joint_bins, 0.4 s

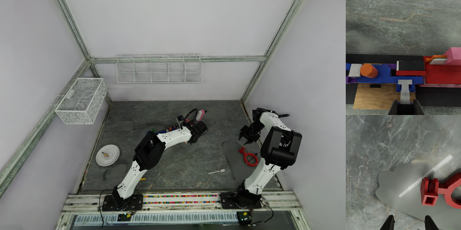R joints -20 109 83 -70 -8 28, 316 -400 87, -5 16 -99, -75 -65 -7, 35. L joints -53 130 104 -49 -47 -70, 391 -6 90, 68 30 -67, 41 -91 1, 18. Camera -114 58 871, 64 -2 -77, -2 -100 1

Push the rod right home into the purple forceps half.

122 131 129 126 128 127 96 128 129 130 127 128 128 7
